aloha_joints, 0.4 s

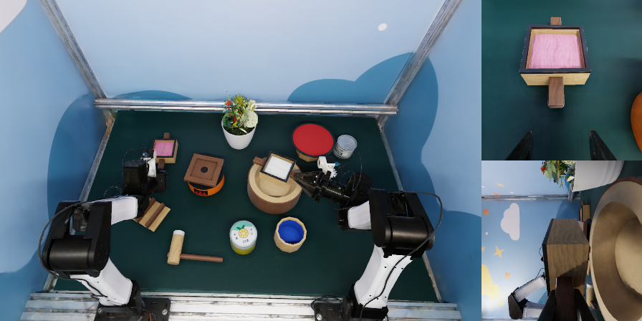R joints -3 112 35 74 -70 88, 376 -168 142, 40 92 0, 0 0 -100, 16. L joints 2 98 39 22 3 1, 427 309 54, 79 -3 -62, -2 -100 2, 51. Camera -80 7 901, 56 1 -83, 3 -100 1
[0.037, 1.714, 0.684, 0.376, 0.061, 0.011, 0.54, -0.055, 1.948, 0.613, 1.298, -1.224, 1.533, 0.17]

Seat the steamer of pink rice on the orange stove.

[0.034, 1.741, 0.695, 0.440, 0.009, 0.004, 0.56, -0.055, 1.948, 0.613, 1.298, -1.224, 1.533, 0.00]
